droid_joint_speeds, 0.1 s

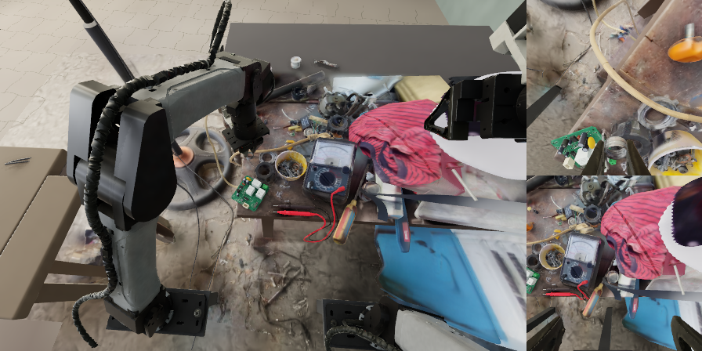R joints -12 77 98 -83 -6 -12, 279 -274 323, 49 0 -87, 1 -100 1, 93. L joints -23 126 103 -68 0 -58, 386 66 68, -1 0 -100, 58 -82 -1, 20. Camera 61 -4 564, 45 5 -89, 6 -100 -2

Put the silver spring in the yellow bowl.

[0.00, 0.00, 0.00, 0.00, 0.00, 0.00, 0.00, -0.04, 0.04, 0.07, -0.05, 0.00, -0.05, 1.00]
